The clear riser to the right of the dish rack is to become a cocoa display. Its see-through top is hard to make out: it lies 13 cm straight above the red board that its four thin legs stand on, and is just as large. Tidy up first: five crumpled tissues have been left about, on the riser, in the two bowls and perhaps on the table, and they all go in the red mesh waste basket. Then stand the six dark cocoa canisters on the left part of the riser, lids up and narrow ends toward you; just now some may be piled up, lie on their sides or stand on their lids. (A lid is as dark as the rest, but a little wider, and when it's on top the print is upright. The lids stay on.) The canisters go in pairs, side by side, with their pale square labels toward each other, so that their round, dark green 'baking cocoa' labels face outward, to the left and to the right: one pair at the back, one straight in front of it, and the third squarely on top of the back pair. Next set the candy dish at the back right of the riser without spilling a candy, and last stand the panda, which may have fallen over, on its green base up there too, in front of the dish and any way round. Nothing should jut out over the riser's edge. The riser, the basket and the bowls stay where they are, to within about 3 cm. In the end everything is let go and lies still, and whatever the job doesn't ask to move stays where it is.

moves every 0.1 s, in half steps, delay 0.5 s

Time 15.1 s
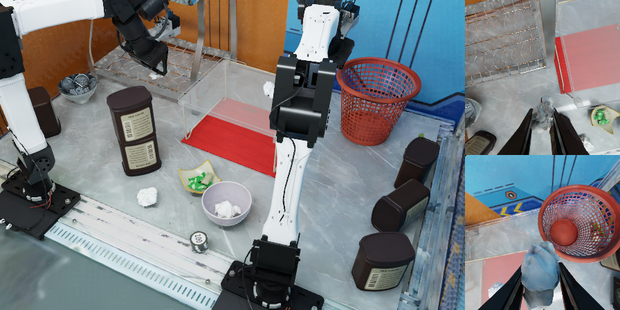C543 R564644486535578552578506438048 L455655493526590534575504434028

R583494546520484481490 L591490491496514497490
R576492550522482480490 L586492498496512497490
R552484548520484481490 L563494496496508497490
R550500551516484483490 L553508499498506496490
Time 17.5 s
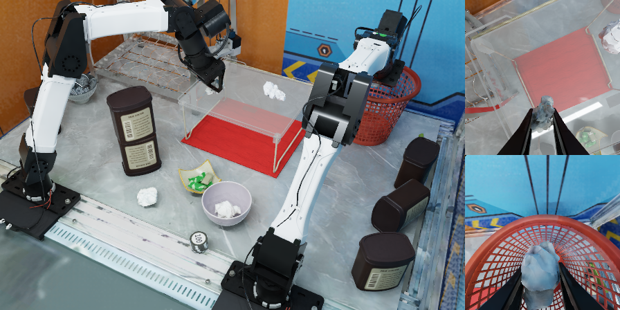C543 R599663497534571562586503449048 L490667493531592524561501420028

R505478524512498492490 L504484494
R505480524510498493490 L504484494
R505480524510498493490 L504484494
R504482522510498493490 L504484494
R503484521508498494490 L504484494
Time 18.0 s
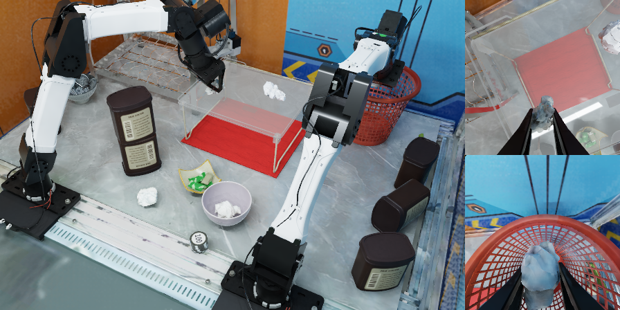C543 R599663497534571562586503449048 L490667493531592524561500420028

R503484521508498494490 L502484495
R503486519508498494490 L502486495
R503486519508498494490 L501488497
R503486519508498494490 L500490500
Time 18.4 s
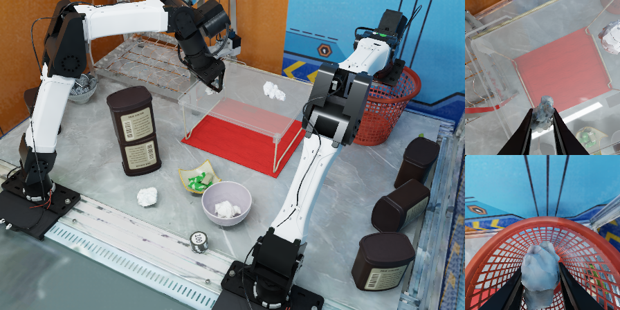C543 R599662498534570563586503449048 L490667493531592524561501420028

R502488517506498495490 L501490502
R502490517506498495490 L501490502
R503490514505498496490 L501488502
R504492513505498496490 L501488502
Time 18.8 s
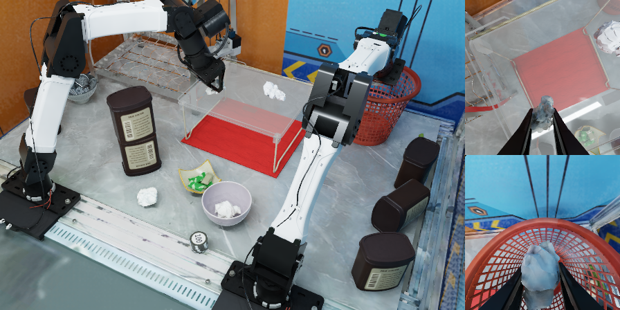C543 R599662498534570563586503449048 L490666492532592524560500420028

R502492513505498496490 L501488502
R502492513 L501488502
R502492513 L499488503
R502494513 L499490503
